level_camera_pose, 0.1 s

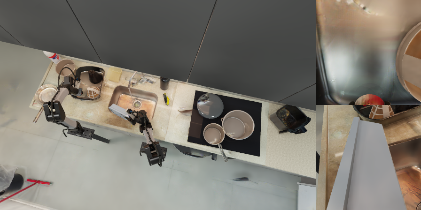R -239 1347 343, -82 39 42, 49 11 86, 51. L -669 1423 559, 3 97 24, 99 0 -15, 29. Camera 1477, 0 95 30, 100 0 0
R440837336418539542549511586051 L333856390503597524599500485029

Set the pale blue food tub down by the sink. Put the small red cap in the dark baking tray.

R435834335412534533537505593009 L332860391504597526599500484000
